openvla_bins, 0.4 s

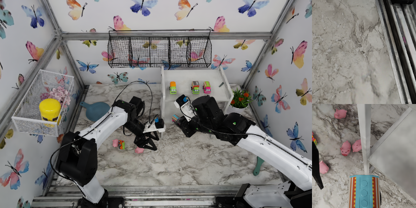R 99 72 706, -51 1 86, 75 -49 45, 25. L -3 174 759, 68 65 32, -18 58 -79, 50. Camera 872, 1 -63 -77

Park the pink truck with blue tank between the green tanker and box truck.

143 99 105 137 167 167 59 117 151 142 124 73 133 144
